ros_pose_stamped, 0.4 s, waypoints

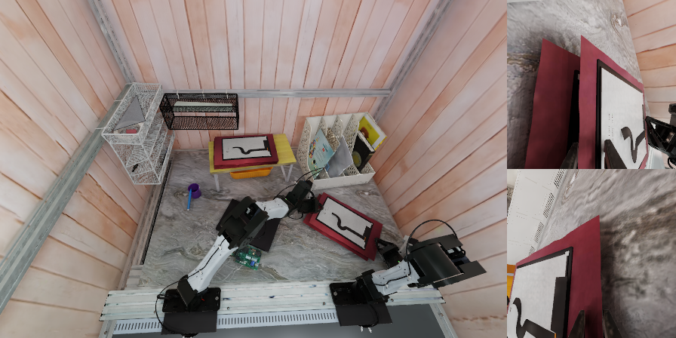R 182 -455 24, 88 8 -46, -36 -53 -77, 15. L 337 -232 50, 11 -85 -51, -35 -52 78, 21. Camera -104 103 896, 62 -4 -78, -4 -100 2
right_pose: {position: {x: 0.1824, y: -0.4551, z: 0.0241}, orientation: {x: -0.756, y: 0.397, z: -0.436, w: 0.282}}
right_gripper: {position: 0.0146}
left_pose: {position: {x: 0.3370, y: -0.2324, z: 0.0497}, orientation: {x: 0.860, y: -0.126, z: 0.136, w: 0.475}}
left_gripper: {position: 0.0208}

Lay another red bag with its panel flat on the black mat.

right_pose: {position: {x: 0.1819, y: -0.4570, z: 0.0582}, orientation: {x: -0.755, y: 0.395, z: -0.435, w: 0.291}}
right_gripper: {position: 0.0122}
left_pose: {position: {x: 0.3353, y: -0.2327, z: 0.0686}, orientation: {x: 0.854, y: -0.115, z: 0.121, w: 0.492}}
left_gripper: {position: 0.0181}
